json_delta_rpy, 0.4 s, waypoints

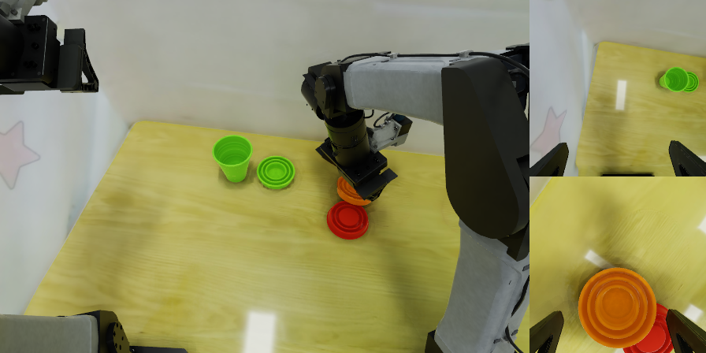R 330 -144 50, 6 -30 -95, -84 -53 11, 92. L 275 277 316, 45 -1 -89, 3 -100 3, 92. Camera -48 0 594, 57 5 -82, 5 -100 -2

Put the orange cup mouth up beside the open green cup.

{"right": {"position": {"x": -3.0, "y": -2.4, "z": -25.3}, "rotation": {"roll": -1.7, "pitch": 3.6, "yaw": 0.0}, "grip": 1.00}, "left": {"position": {"x": 0.0, "y": 0.0, "z": 0.1}}}
